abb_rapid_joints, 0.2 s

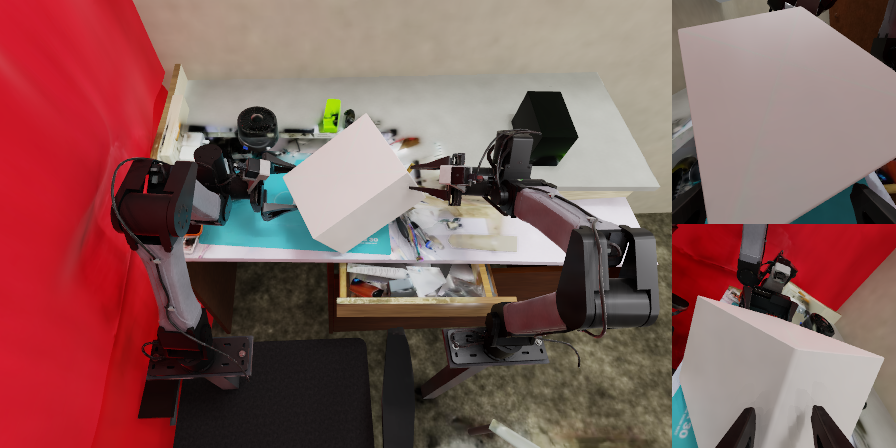R joints -1 77 42 0 -76 -70, 292 -144 208, 20 97 -13, 83 -10 55, 38. L joints -6 114 44 63 86 20, 334 113 127, -3 -100 -3, -98 3 -20, 92. Camera -191 45 861, 50 -3 -86, -4 -100 1
T_ROB_R: MoveAbsJ [-0.7,77.4,41.9,-0.3,-75.9,-69.8], vmax, fine, tool0;
T_ROB_R: g_MoveTo 38.0;
T_ROB_L: MoveAbsJ [-5.7,114.0,44.1,62.5,85.8,20.1], vmax, fine, tool0;
T_ROB_L: g_MoveTo 92.0;

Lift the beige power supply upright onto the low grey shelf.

T_ROB_R: MoveAbsJ [-2.9,76.7,38.8,1.4,-78.0,-65.1], vmax, fine, tool0;
T_ROB_R: g_MoveTo 37.2;
T_ROB_L: MoveAbsJ [-9.3,108.5,50.3,45.5,82.7,25.2], vmax, fine, tool0;
T_ROB_L: g_MoveTo 91.4;
